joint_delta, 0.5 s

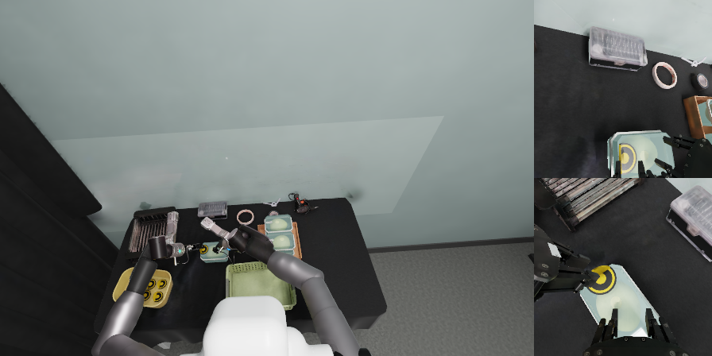R joints 68 -11 -81 -43 63 42 2, 551 206 106, 37 50 -78, 80 -60 0, 35. L joints -35 51 33 -85 -102 56 28, 535 293 117, 51 -33 -79, 0 -92 38, 21. Camera -86 -53 1283, 67 0 -75, -4 -100 -3

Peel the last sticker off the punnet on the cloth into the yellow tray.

R499500502501495502501501 L501501500500500501501501
